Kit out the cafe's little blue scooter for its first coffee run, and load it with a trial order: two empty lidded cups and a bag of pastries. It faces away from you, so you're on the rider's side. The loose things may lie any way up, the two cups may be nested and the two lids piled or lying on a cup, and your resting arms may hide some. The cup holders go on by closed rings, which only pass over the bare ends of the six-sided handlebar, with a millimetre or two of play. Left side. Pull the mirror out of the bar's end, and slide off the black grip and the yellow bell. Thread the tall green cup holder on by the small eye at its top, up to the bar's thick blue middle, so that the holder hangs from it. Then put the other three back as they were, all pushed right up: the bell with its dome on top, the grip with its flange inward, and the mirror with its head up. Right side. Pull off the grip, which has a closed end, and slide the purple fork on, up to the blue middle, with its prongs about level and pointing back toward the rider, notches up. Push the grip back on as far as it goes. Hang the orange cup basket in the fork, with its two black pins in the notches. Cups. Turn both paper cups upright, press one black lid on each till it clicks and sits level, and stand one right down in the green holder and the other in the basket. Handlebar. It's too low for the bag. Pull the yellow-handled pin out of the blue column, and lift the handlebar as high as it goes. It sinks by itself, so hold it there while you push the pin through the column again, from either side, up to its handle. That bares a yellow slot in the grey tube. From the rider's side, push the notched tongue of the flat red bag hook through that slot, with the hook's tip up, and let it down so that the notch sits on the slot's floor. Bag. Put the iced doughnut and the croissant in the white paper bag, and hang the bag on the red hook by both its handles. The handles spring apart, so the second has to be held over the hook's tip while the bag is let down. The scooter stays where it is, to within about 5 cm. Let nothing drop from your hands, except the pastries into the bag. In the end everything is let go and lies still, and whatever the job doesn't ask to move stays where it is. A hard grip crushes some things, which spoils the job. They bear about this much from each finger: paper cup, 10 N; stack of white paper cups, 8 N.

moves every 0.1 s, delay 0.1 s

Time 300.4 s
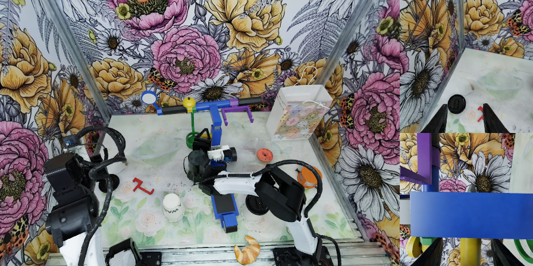C551 R511666383523499597502600500058 L419639334468542585594501535044

R502503498
R501503498
R501502499
hold
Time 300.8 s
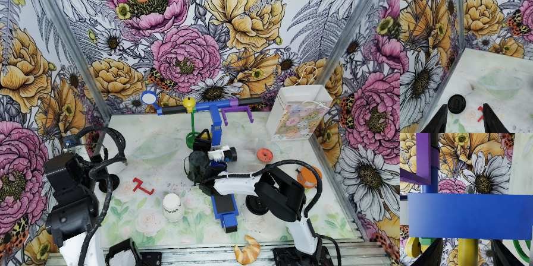C551 R512667383523499597502600500058 L419639334468542585594501535044

hold
R500500499500500500460
R500499499500500500460
R500499499500500500469
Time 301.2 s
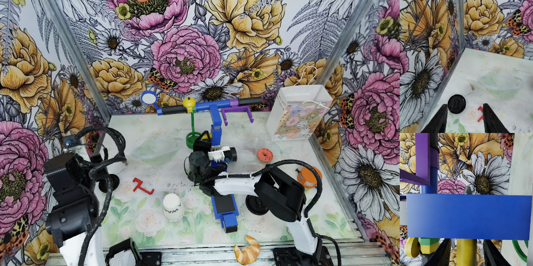C551 R512667383523499597502600500020 L419639334468542585594501535044

R500499500500500500489
R500499500500500500490
R500499500500500500490
hold
R492499498500497500490
R484499496500495500490
R477499496500496500490
